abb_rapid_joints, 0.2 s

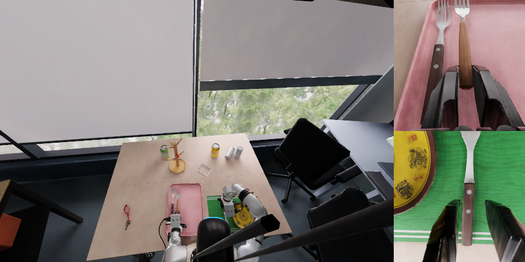R joints -96 -47 95 26 -2 -63 69, 261 -108 51, -16 -3 -99, -13 99 0, 25. L joints 29 21 -7 -49 -21 30 22, 218 175 34, 91 9 -40, 9 -100 -1, 12. Camera -44 72 1007, 70 1 -71, 5 -100 3
T_ROB_R: MoveAbsJ [-96.0,-47.0,94.6,25.7,-2.4,-63.1,68.8], vmax, fine, tool0;
T_ROB_R: g_MoveTo 25.3;
T_ROB_L: MoveAbsJ [28.9,20.6,-6.5,-48.6,-21.0,29.9,22.4], vmax, fine, tool0;
T_ROB_L: g_MoveTo 11.9;

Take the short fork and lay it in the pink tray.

T_ROB_R: MoveAbsJ [-95.6,-46.9,94.7,25.9,-2.3,-63.4,68.8], vmax, fine, tool0;
T_ROB_R: g_MoveTo 26.1;
T_ROB_L: g_MoveTo 0.0;
